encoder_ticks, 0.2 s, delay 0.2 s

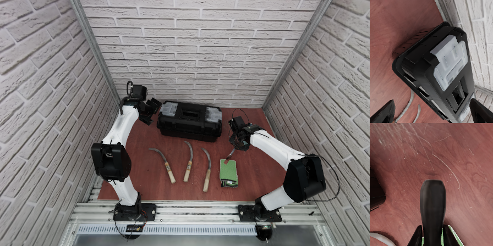R joints 20 88 66 -50 19 54, 333 -244 133, 37 -21 -91, -60 -80 -5, 26. L joints -4 102 99 -51 14 -62, 461 234 248, 55 -29 -78, 62 -50 61, 94. Camera -129 75 878, 64 -1 -77, 0 -100 2
2276,3055,2799,1480,2266,2666,26,2004,3203,3178,1467,2209,1346,94

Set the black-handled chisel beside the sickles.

2415,3031,2743,1477,2309,2758,0,2107,3285,3267,1377,2358,1563,54
